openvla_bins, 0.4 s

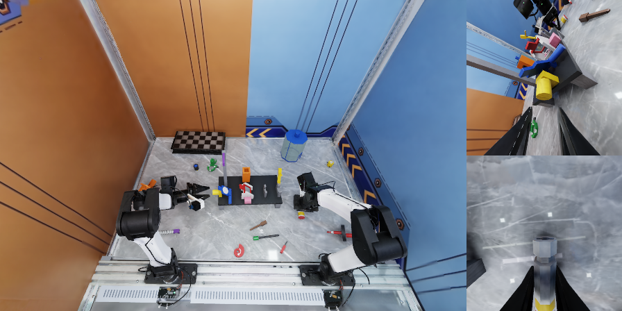R 324 245 931, 5 43 90, 99 8 -9, 27. L -124 173 917, 92 -10 37, -2 95 30, 38. Camera 897, -1 -64 -77

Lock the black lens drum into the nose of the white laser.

146 112 84 136 112 109 0 92 122 138 75 59 92 104
